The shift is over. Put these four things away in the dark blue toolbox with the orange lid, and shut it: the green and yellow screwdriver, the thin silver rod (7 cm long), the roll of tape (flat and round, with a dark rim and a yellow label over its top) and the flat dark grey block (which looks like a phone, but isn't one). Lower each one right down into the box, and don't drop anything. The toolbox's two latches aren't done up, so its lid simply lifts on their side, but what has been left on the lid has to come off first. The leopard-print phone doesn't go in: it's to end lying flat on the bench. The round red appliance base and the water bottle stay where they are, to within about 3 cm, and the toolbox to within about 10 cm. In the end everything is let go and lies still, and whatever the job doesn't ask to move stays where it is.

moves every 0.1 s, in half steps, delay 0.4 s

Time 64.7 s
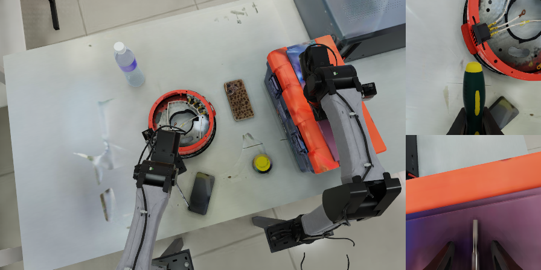C575 R595689318555583511511506401046 L476709280493597523590496544019

R497506495 L576472518524514491490
R497506495 L595476518526518490490
R497506495 L576476518524514491490
R497506495 L572482523522512490490
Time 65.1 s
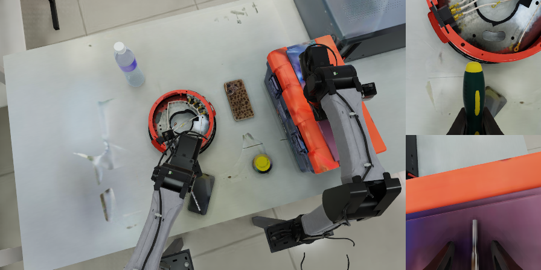C575 R595689318555583511511506401046 L488709279497597525594494534019

R497506497 L577488529522512490490
R497506497 L593496530522518490490
R497506497 L578496527519514492490
R497506497 L573502536517514493490
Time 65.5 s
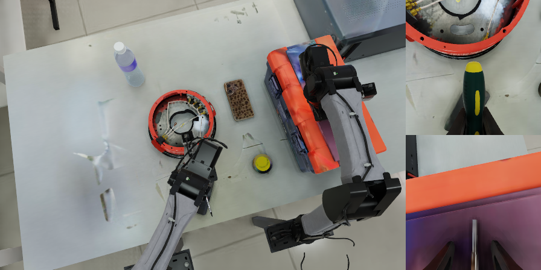C575 R595689318555583511511505401046 L499709279502595531597491522019

R497506497 L572506544514514494490
R497506497 L585514550514518496490
R497506497 L575496547516516495490
R497506497 L566488563514516496490
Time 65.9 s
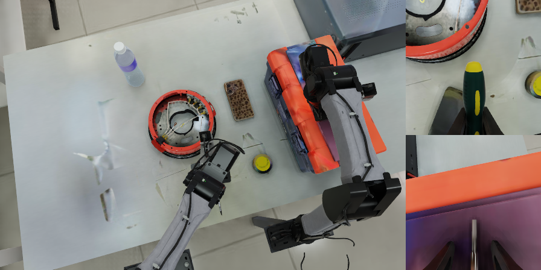C575 R595689318555583511511505401046 L510712281507593535599488512019

R497506497 L557492577511514499490
R499504497 L554504582506514502490
R499504497 L541520568498510506490
R499504497 L532518552496506505490
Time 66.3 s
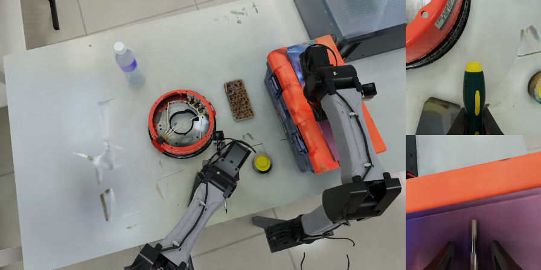C575 R595689318555583511511505401046 L517722283506595531599492506019

R499504497 L522510543494504505490
R499504497 L514500530
R498504499 L510496520495502503490
R498504499 L510496516495500503490
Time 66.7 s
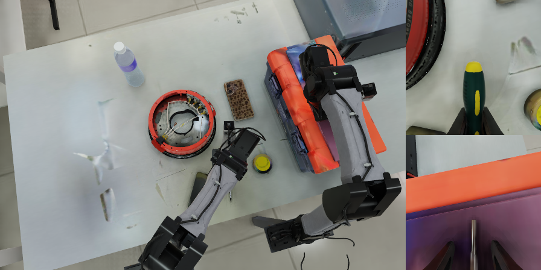C575 R595689318555583510511505401046 L524728292504596528600496500019

R498504499 L514496517496500501490
R498504499 L510496514496500501490
R498504499 L509494511
R498504499 L509492511496500501490
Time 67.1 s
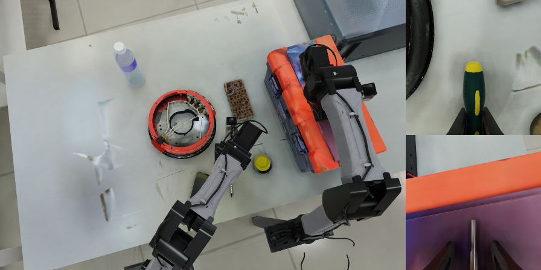C575 R595689318555583510511505401046 L525733295501597525600499499019

R498504499 L511496512
R498504499 L510500509496500501490
R498504499 L507500504
R498504499 L506500502
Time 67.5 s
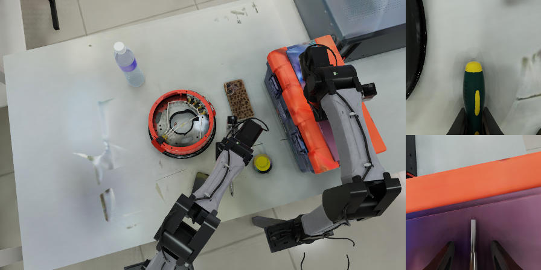C575 R595689318555583510511505401046 L525736296499598522600501500019

R498504499 L504500501
L506500502
R498504499 L506500502
L506500502
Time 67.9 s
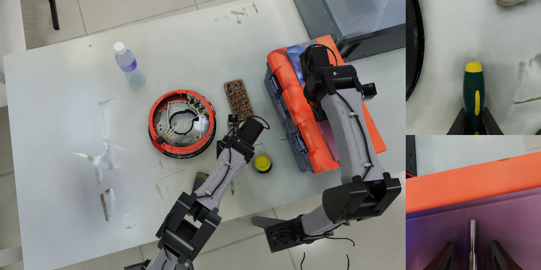C575 R595689318555583510511505401046 L526736297499598521600501500019

L506500502
L504500501
L504500501
hold
R500504500
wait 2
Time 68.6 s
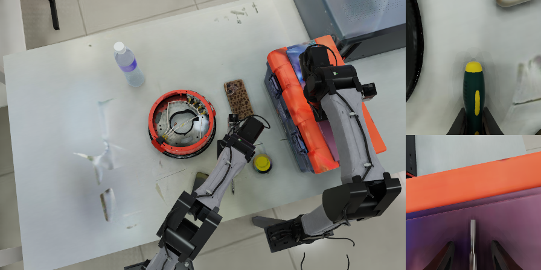C575 R595689318555583510511505401046 L526736297499598521600501500019

R498504499500500500460 L503500499498500499526
R498504499500500500460 L503500499498500499526
R496502511506500502475 L503500499499500497521
R496498511506500502492 L503500497
